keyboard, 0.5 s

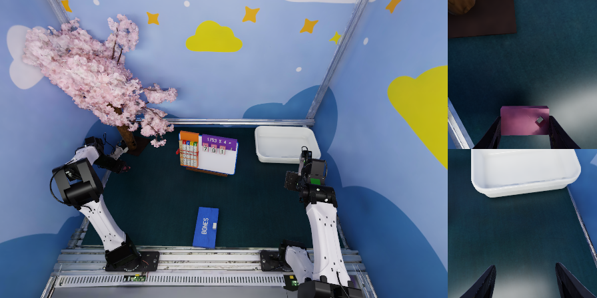R 305 682 399, 13 75 65, 98 0 -20, 63. L -528 854 565, 19 92 34, 91 -3 -41, 49. Camera 894, 1 78 63, 100 -1 0

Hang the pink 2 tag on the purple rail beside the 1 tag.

L> d1 s1 x41
